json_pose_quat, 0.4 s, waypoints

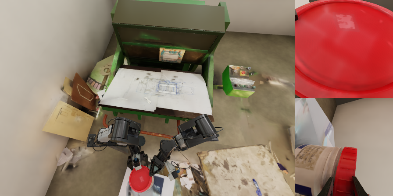R -197 17 226, -76 61 -21, -3 29 96, 28. L -178 82 156, -91 -28 -32, -29 96 0, 82. Camera -149 30 1021, 46 -1 -89, -4 -100 -1
{"right": {"position": [-0.197, 0.017, 0.226], "rotation": [0.330, 0.261, -0.733, -0.534], "gripper": 0.028}, "left": {"position": [-0.178, 0.082, 0.156], "rotation": [0.575, 0.118, -0.805, 0.087], "gripper": 0.082}}

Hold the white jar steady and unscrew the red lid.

{"right": {"position": [-0.176, 0.029, 0.216], "rotation": [0.284, 0.237, -0.752, -0.546], "gripper": 0.024}, "left": {"position": [-0.181, 0.082, 0.159], "rotation": [0.581, 0.105, -0.802, 0.085], "gripper": 0.081}}
